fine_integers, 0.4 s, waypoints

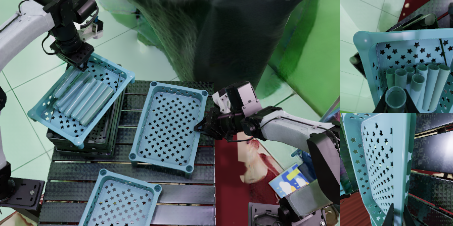R 226 -135 66, 9 72 -69, -8 -69 -72, 11. L 335 219 174, 1 -3 -100, -47 -88 2, 20. Camera -220 -93 988, 47 5 -88, 11 -99 0
22629,-13547,6557,-23298,1355,-682,1130,33550,21874,17390,30221,-7511,229,2043

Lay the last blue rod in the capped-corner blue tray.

21212,-15131,4466,-24192,1836,30,0,32326,23010,14316,30768,-7073,-2023,0
